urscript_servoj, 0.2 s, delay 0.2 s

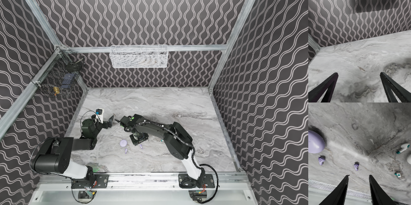R joints 58 119 96 -69 0 28, 211 21 57, -2 -3 -100, 48 -88 2, 45. L joints -1 87 19 53 12 7, 386 268 105, 94 -20 -28, -23 -97 -8, 90. Camera -107 -75 875, 62 1 -79, 0 -100 -1
servoj([1.0188, 2.0728, 1.6746, -1.2014, 0.0075, 0.4943]) # right
rq_move(128) # right
servoj([-0.0238, 1.5271, 0.3343, 0.9207, 0.2047, 0.1265]) # left
rq_move(0) # left

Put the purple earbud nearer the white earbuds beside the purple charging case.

servoj([1.0266, 2.0530, 1.6583, -1.1885, 0.0055, 0.4919]) # right
rq_move(126) # right
